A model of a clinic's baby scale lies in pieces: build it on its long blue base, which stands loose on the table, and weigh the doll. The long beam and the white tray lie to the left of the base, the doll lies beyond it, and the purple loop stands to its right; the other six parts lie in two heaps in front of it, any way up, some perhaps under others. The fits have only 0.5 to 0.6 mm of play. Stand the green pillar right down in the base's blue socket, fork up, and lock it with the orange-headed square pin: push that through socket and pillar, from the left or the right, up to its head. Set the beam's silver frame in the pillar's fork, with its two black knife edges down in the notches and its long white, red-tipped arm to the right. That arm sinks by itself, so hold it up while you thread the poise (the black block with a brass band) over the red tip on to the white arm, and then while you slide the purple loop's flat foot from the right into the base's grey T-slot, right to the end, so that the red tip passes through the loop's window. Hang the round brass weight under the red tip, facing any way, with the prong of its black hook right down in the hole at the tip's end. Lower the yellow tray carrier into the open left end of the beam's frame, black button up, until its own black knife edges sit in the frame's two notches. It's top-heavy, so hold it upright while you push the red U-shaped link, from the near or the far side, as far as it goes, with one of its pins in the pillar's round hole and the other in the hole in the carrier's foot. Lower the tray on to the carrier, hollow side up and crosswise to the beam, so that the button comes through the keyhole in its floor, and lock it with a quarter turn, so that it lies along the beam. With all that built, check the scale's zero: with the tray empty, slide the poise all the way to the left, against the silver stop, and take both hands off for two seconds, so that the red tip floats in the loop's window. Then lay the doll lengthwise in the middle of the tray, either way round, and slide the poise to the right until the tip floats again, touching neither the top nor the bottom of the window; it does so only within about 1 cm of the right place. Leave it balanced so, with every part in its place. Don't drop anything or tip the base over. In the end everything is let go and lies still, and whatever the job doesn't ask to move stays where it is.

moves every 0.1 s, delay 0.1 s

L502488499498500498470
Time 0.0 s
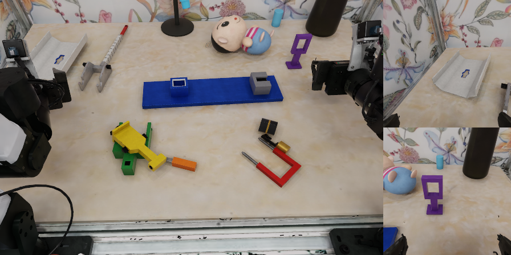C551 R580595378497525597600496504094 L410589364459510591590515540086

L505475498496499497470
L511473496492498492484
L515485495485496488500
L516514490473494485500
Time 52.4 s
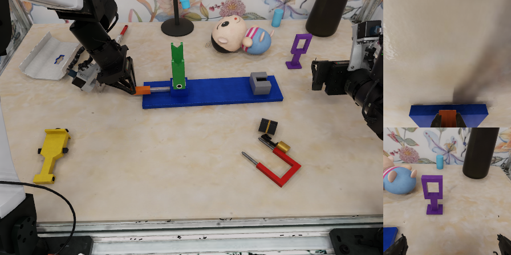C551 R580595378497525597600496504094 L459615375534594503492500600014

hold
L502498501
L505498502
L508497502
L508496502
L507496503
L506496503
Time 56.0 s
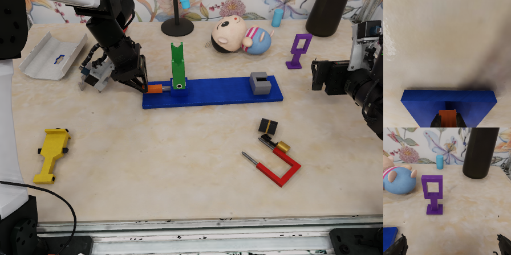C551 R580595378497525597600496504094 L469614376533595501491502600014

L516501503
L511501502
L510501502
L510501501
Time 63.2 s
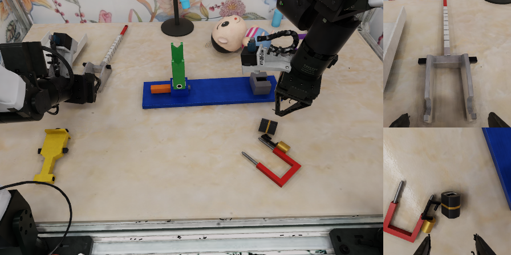C551 R543598346481598504536503593046 L429610384515551585599498484075

L505505514
L505503513
L505506513
L505507511
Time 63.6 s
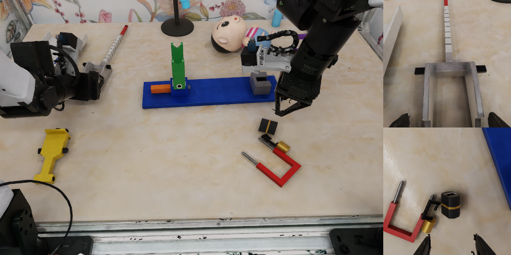C551 R543598346481598504536503593046 L430612389515549586599499484075

L505507508
L505506508
L505505507
L505506507
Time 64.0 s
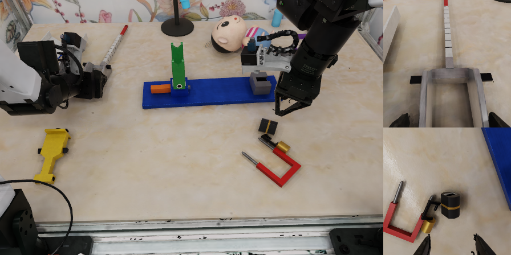C551 R542598346481598505536503593046 L430614392515549586599499484075

L504505505
L504505503
L503503501
L504503500
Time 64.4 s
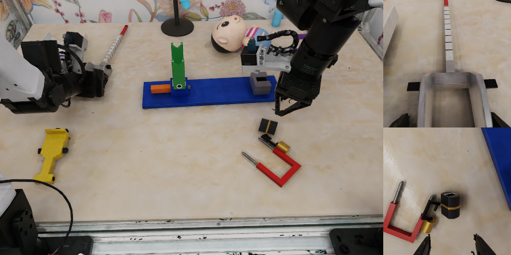C551 R542598346481598505536503593046 L430614393515549586599499484075

L504503499
L504503499
L504503499
L503503499
L501503499
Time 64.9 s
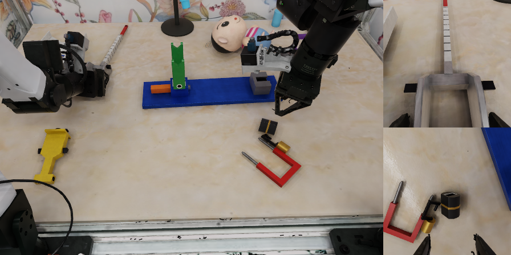C551 R542598346481598505536503593046 L431614394515549586599499484075

L500502499
hold
hold
hold
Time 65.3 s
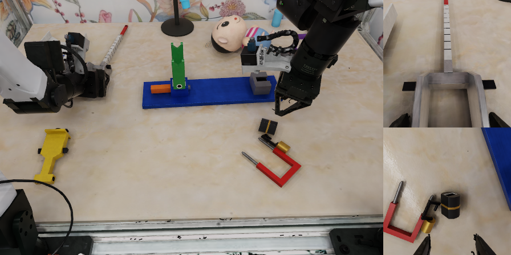C551 R542598346481598505536503593046 L431615394514550586599498485075

L500500499500500499465
L500500499500500499465
L500500499500500499482
L500500499500500500486
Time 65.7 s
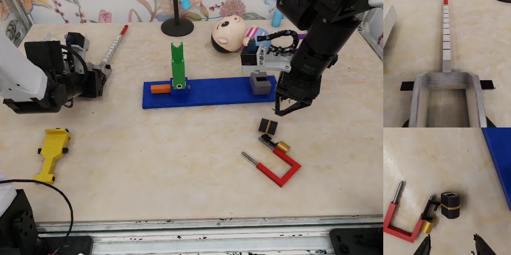C551 R542598346481598505536503593046 L431615394514549586599498485055

L500501499500500500486
L500501499500500500486
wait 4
R497511502
R495522503501500499500
R494536503
R492544503
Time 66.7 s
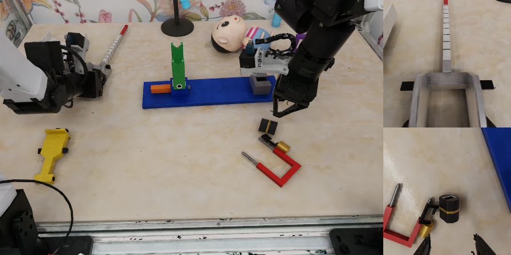C551 R542603346481598504536503593046 L431615393514549586599498485055

R493533505
R494521508503501500500
R495512508504501500500
R496510506503501500500
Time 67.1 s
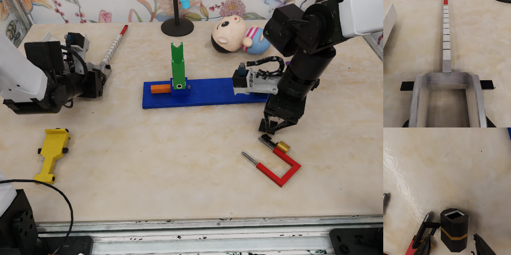C551 R540612347481598504536503593046 L431615393514549586599498485055

R499510502
R501507501
R502504501
R503503501
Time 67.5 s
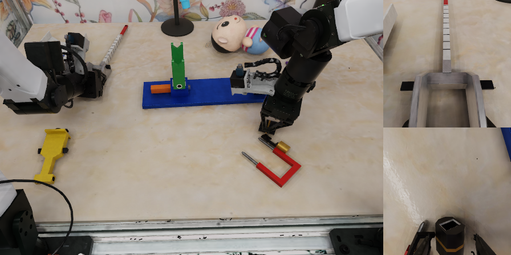C551 R539614348480598505536502593046 L431615393514549586599498485055

R504502502
R504501504
R505500505
R505498508
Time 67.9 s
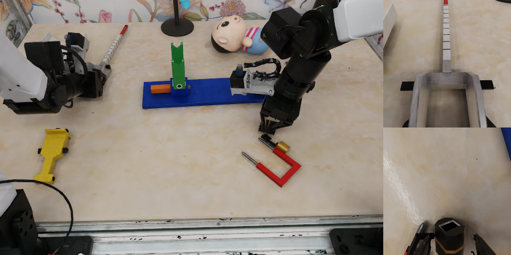C551 R539614348481598505536503593046 L431615393514549586599498485055

R505496510
R505495510
R505496508
R506496507
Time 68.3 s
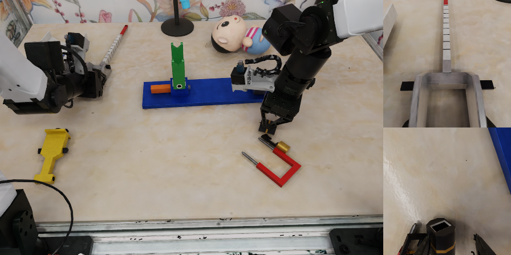C551 R540613351481598506537502593046 L431615393514549586599498485055

R506496508
R505496507
R504497506
R505496499
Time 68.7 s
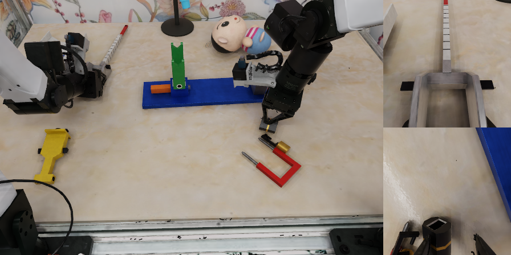C551 R541613353481598506537502593046 L431615393514549586599498485055

R505496495
R505495492
R506494491
R506492489
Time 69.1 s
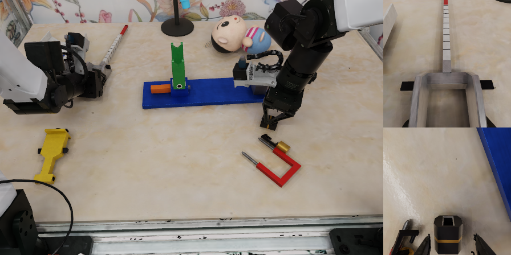C551 R541613352481598505537502593046 L431615393514549586599498485055

R506491488
R505493490
R505495492
R504497494
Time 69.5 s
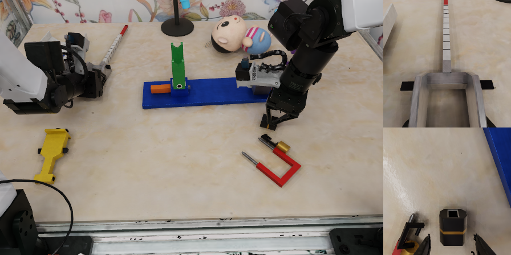C551 R542611350481598505537502593046 L431615393514549586599498485055

R504497495
R503496495
R503497495
R503497496
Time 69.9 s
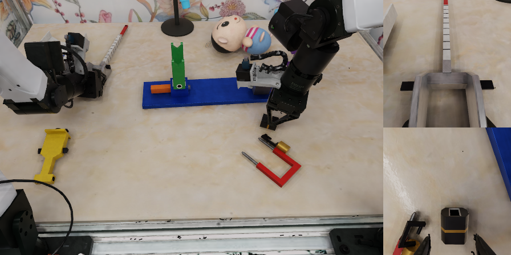C551 R543611350481598505537502593046 L431615393514549586599498485055

R503498498
R502499499
hold
hold
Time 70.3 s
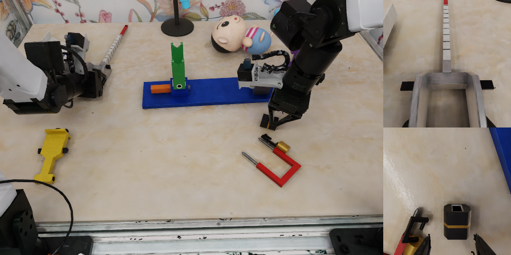C551 R543610349481598505536502593046 L431615393514549586599498485055

L494486494
L489472488
L486454476
L482438470
L484429466503501501490
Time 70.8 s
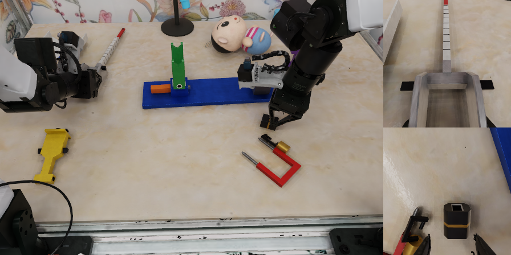C551 R543610349482598505536502593046 L428608386513553584599496487055

L489430462504503501490
L497443456501506502490
L503455453498508502490
L511465458496512502490
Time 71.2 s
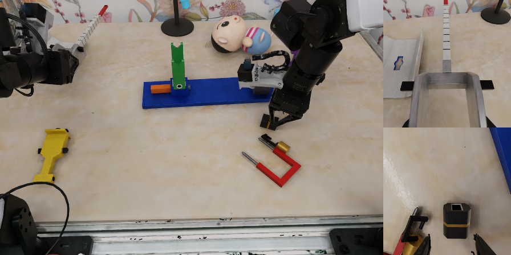C551 R543610349482598505536502593046 L425587374513549586599498486055

L517469464496515502490
L522469475497518503490
L526463484499520503490
L530455493502524504490
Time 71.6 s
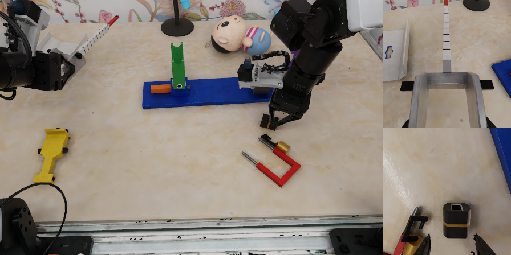C551 R543610349482598505536502593046 L430583364525559577596497472055

L534452496503527504490
L538454500504529503490
L541459502503530502490
L542465503502531501490
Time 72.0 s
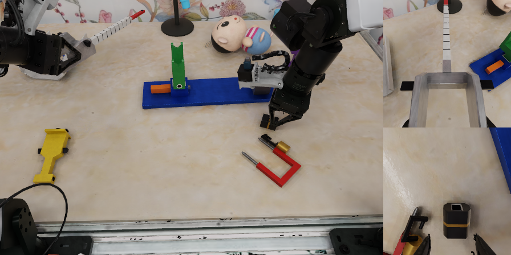C551 R543610349482598505536502593046 L438575366539561570588499452055

L542465504503531500490
L543464506504531499490
L544465508505531498490
L546467508506532497490
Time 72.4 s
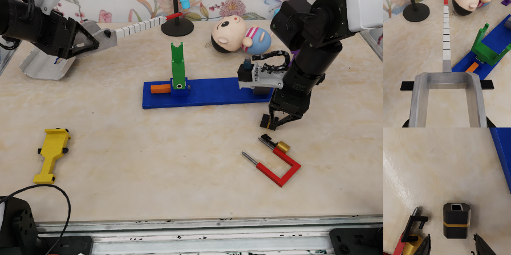C551 R543610349482598505536502593046 L450570370555563554572497431055

L546469507506532496490
L547471506506532494490
L548472504506531493490
L549475503506531491490
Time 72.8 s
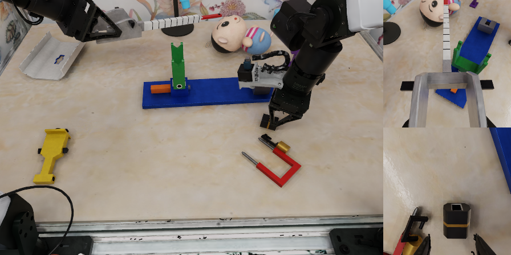C551 R543610349482598505536502593046 L463567376568563537550497413055

L550477500506531490490
L548482499506530488490
L546486497505528488490
L537493495505523488490
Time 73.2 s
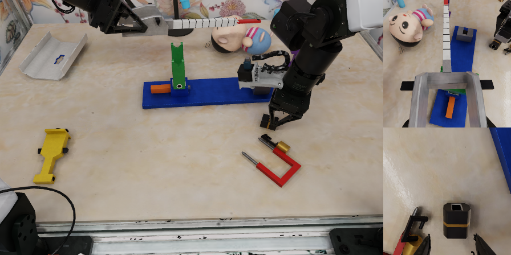C551 R543610349482598505536502593046 L476569379579559518525496403055

L530497494504519489490
L519491493504513490490
L513490494504509490490
L509489494505506491490
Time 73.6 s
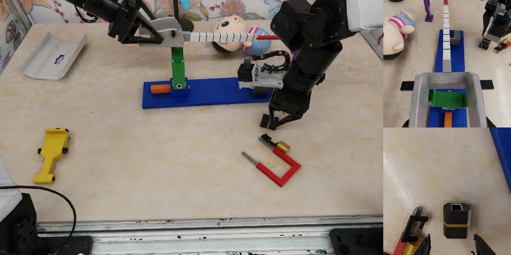C551 R543610349482598505536502593046 L482575379582557508513495401055

L509491494505505491490
L508494493503505492490
L508490494504505492490
L508488496504505492490
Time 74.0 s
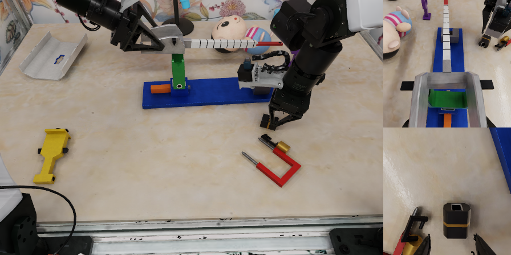C551 R543610349482598505536502593046 L482579379582556508512496401055

L508490495504505492490
L508491494503505492490
L508492494502504492490
L508489494502504493490
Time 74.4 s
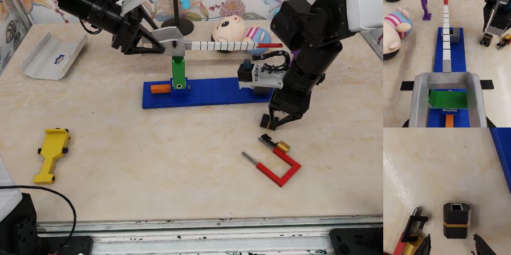C551 R543610349482598505536502593046 L483580379583555508511498401055

L507489494501504494490
L506488493500504494490
L506488493500503494490
L506488493500503494490
L506488493500503495490
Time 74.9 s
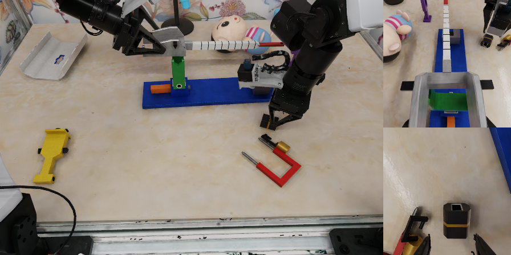C551 R543610349482598505536502593046 L483580379584554508511498401055

L505488494500503495490
L504489495500503496490
L502490496501502497490
L501492498
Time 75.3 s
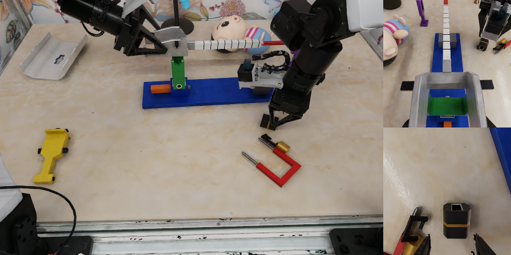C551 R543610349482598505536502593046 L484579377586551506508497400055

L500493500
L500494501
L500494501
L500494501
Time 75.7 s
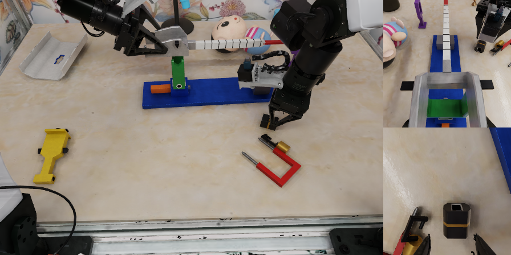C551 R543610349482598505536502593046 L484579377586550505508497400055

L500494501
L500494502
L500495502
L500496501
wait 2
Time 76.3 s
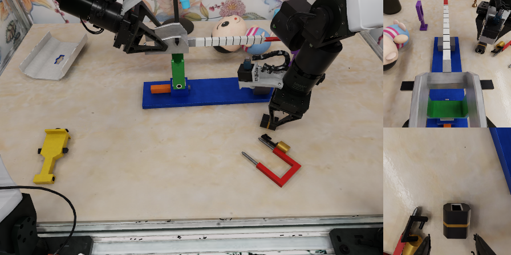C551 R543610349482598505536502593046 L484577377587550506508499400055

L499502500
L499502500
L499502500
L499502500
L499502500
L499502500
L499502500
L499502500
R501507503 L499508501
R502512505 L499513502
R502514505499501500500 L499514502499501500490
